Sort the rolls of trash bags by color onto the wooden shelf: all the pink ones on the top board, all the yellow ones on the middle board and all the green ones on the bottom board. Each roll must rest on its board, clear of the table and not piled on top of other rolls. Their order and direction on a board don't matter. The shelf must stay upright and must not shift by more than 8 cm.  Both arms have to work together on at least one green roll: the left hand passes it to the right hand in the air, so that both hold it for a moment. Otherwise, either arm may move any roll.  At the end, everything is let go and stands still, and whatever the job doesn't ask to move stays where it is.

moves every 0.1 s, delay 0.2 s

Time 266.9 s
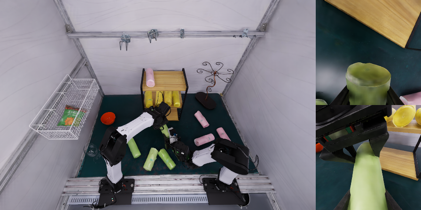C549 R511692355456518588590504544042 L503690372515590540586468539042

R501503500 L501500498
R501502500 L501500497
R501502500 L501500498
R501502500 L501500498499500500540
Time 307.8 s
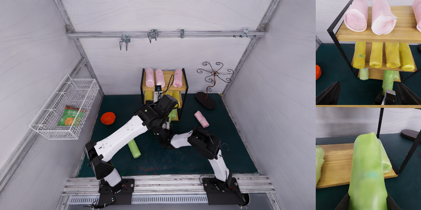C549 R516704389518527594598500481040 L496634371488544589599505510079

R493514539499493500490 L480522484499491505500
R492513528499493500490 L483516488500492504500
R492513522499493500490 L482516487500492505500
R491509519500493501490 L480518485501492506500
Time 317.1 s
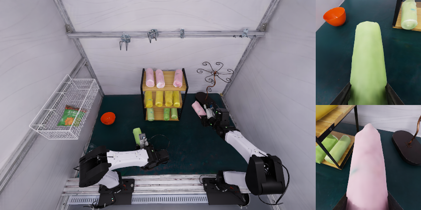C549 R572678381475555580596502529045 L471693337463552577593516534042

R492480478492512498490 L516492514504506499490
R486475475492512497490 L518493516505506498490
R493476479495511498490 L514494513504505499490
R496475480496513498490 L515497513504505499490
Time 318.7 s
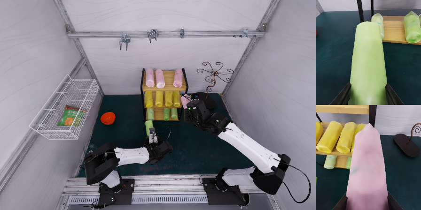C549 R540645366492558581600503508045 L487697352480543588598509518042

R497477497506510495490 L523502515504507495490
R488471498508510495490 L524505517505509494490
R493478498507508495490 L521504513503508495490
R496479500508508495490 L522502514504509494490
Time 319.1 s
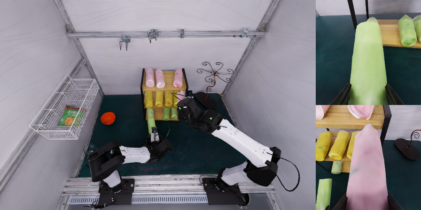C549 R531637365494553584600504505045 L490698356483539591599508514042

R496477501509509494490 L526500515505509493490
R489471502511508495490 L526502516505510493490
R492476502509507495490 L523501514504509493490
R499481501508507494490 L522498513504509492490
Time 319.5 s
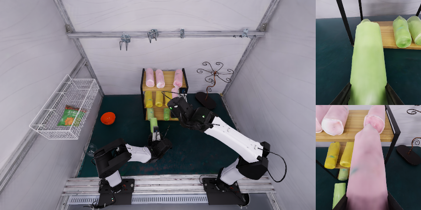C549 R522629366495546589600505503045 L493701360488536593599508510042

R502482502508508494490 L522496511504509492490
R502482501508507494490 L521498510504509493490
R502485500507506494490 L519499508503508494490
R505488501506506494490 L517498508503508494490
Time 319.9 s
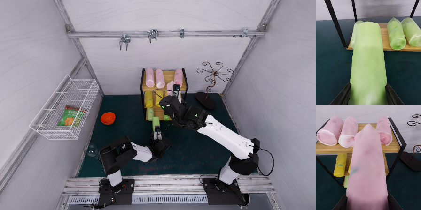C549 R516624367497540592600505501045 L496702363493533594600506506042

R506489501505506494490 L516497507503507494490
R506489501505505495490 L516496506503507494490
R506490500505505494490 L516497505502507494490
R506491500504504494490 L515497505502507494490
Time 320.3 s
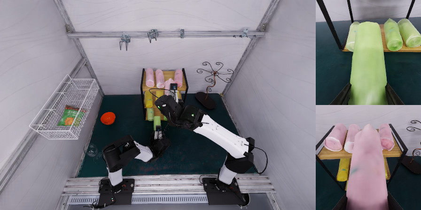C549 R514621367499536593600506499045 L497703365495531595600505503042

R505490501505504494490 L514497505502506494490
R506492501504504494490 L513497504502506494490
R508494500503504494490 L513497503501506494490
R509494500503504495490 L512496502501506495490
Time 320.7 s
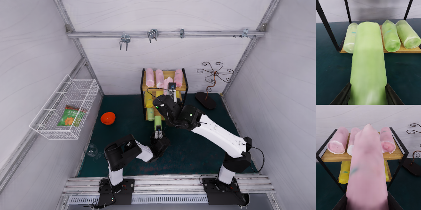C549 R512620367499534594600505499045 L498703366497530595600504502042

R511495500502504495490 L512496502501505495490
R511496500502504495490 L512496502501505495490
R511496500502504495490 L512497502501505495490
R510498500501503495490 L510497501501504496490
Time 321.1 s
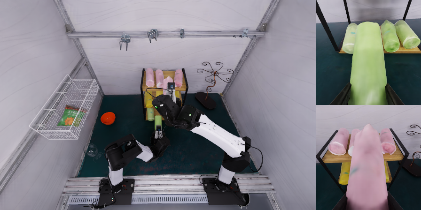C549 R512619367500533594600505498045 L499703366498530595600504501042

R508499499501502496490 L507498501501503497490
R506500499500501497490 L504498501
R504500499 L502499500
R503500499
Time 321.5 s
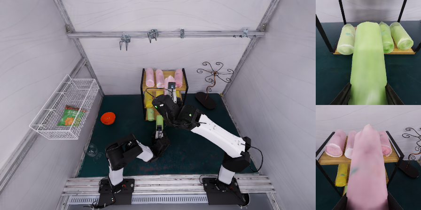C549 R514618367503531595600502496045 L501703366503529596600500497042

hold
hold
hold
hold
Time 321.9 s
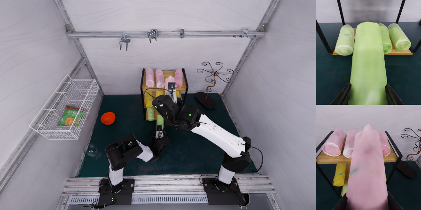C549 R514619367504532595600500496045 L501702366503529596600499497042

R501500515499499501490 L499501509498497501490
R502502529498498501490 L499500519497494501490
R500503542497496501490 L499499528495492500490
R495503534497495502490 L501498522496494499490
R487505535498494502490 L500500523497496499490
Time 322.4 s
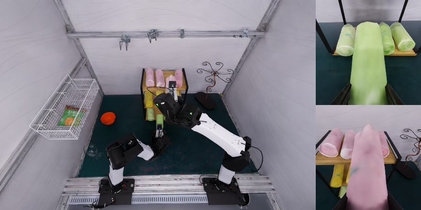C549 R518618373506533594600499494045 L501702371499530595600501501042

R484506538498494502490 L499504527
R484505546499494503490 L499503536
R487505537499495503490 L501499528
R489508537499495502490 L504496528
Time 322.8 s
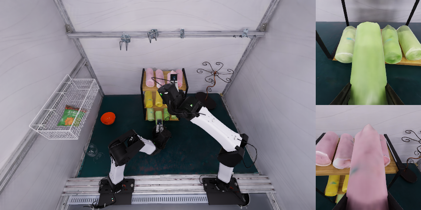C549 R518619384505534594600499495045 L499704380494533594600500506042

R487508538500495503490 L506495530
R486509545501495503490 L506495537
R488510537500496503490 L503495529
R489515537500495503490 L504502529
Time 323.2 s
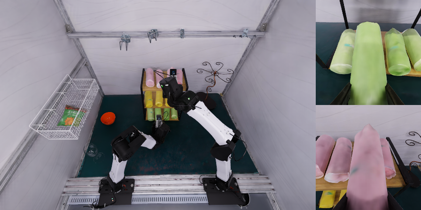C549 R518620395505535594600499496045 L499704389494533594600500506042

R488517537501495503490 L506509531500503501490
R488513530501495504490 L506508527
R488515529501496503490 L504505524
R489517528500496503490 L506500521503502498490
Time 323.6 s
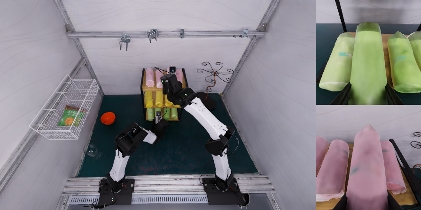C549 R518624404504535594600498496045 L498709398493535593600502506042

R491516526501497503490 L509496520504502497490
R493514523501497503490 L507496517504502497490
R494513519500497502516 L505494512503501497517
R493514515500497502516 L506491509503501497517
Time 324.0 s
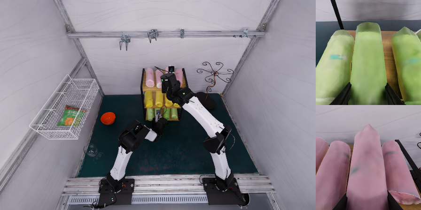C549 R517626408503534594600499497045 L497712402494536593600503505042

R492514513499498502515 L506490507503501497516
R493516511498498501500 L504494504
R494515500498498501500 L504498492
R493515489498498500500 L504499481
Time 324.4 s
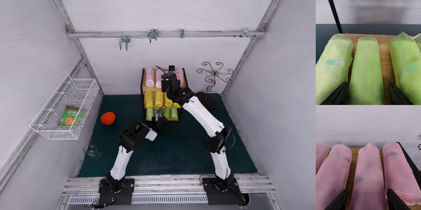C549 R517626409502533594600500498060 L498710403495533594600500505058

R494513479497498500500 L504498467
R496510471497498499500 L505491458
R496504470 L507482459502499497500
R496494464 L505476463503500496521
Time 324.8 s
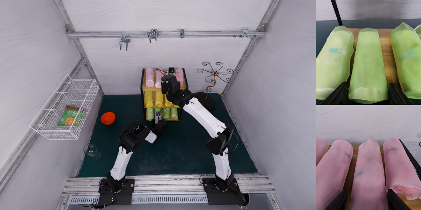C549 R517630406502535594600499498060 L498714395496535593600504503058

R497486460501500505500 L501478465503500496521
R498483458502500505521 L498482471502501497511
R500485461502501504521 L499484478502502497500
R502490467501502502510 L499485485502503497500
